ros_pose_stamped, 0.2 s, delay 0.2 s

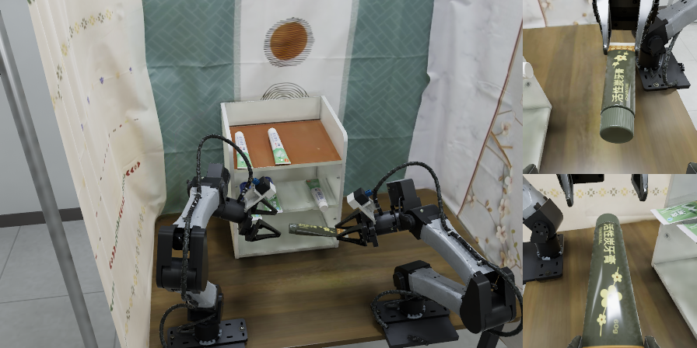R 113 -95 211, 19 94 -29, 98 -21 -1, 39. L 142 74 241, -7 -91 -40, -100 8 -1, 87. Camera -862 248 1061, 83 -12 -55, -15 -99 -1
right_pose: {position: {x: 0.1130, y: -0.0948, z: 0.2107}, orientation: {x: -0.626, y: -0.503, z: -0.459, w: 0.379}}
right_gripper: {position: 0.0386}
left_pose: {position: {x: 0.1417, y: 0.0745, z: 0.2411}, orientation: {x: 0.565, y: -0.617, z: 0.374, w: 0.400}}
left_gripper: {position: 0.0872}

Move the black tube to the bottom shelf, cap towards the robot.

right_pose: {position: {x: 0.1050, y: -0.0929, z: 0.2124}, orientation: {x: -0.597, y: -0.520, z: -0.457, w: 0.405}}
right_gripper: {position: 0.0000}
left_pose: {position: {x: 0.1308, y: 0.0671, z: 0.2366}, orientation: {x: 0.551, y: -0.625, z: 0.360, w: 0.419}}
left_gripper: {position: 0.0879}
